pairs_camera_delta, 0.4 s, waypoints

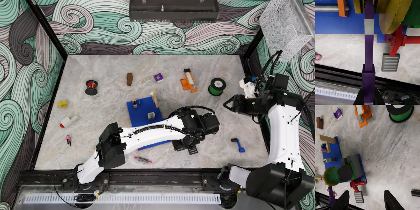R 301 4 762, -42 2 91, 89 22 40, 50. L 104 165 774, 0 44 90, 96 -24 12, 14. Camera 890, 1 -48 -88

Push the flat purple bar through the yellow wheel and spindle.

R: position x=-1 y=+0 z=+0 rotation rx=+0.1 ry=-0.3 rz=+0.0 grip=-1 | L: position x=+6 y=+5 z=+9 rotation rx=+0.0 ry=-0.5 rz=+0.8 grip=-14
